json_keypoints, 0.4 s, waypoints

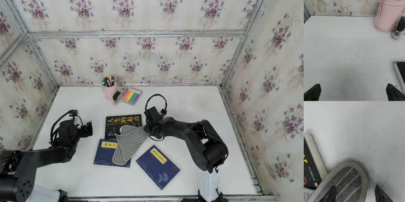R 379 -74 23, 46 19 -87, -36 -85 -38, 51. L 388 297 85, 89 6 -45, 6 -100 -1, 93. Camera -137 -62 876, 65 -2 -76, -2 -100 1
{"right": {"points": [324.9, -97.0, 127.7, 392.3, -43.8, 36.6, 366.7, -104.5, 10.0]}, "left": {"points": [280.9, 289.9, 138.8, 391.7, 240.8, 84.7, 384.6, 353.6, 86.1]}}

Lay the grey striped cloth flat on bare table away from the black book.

{"right": {"points": [316.2, -106.8, 105.1, 366.7, -76.2, -0.4, 355.7, -101.3, -9.0]}}
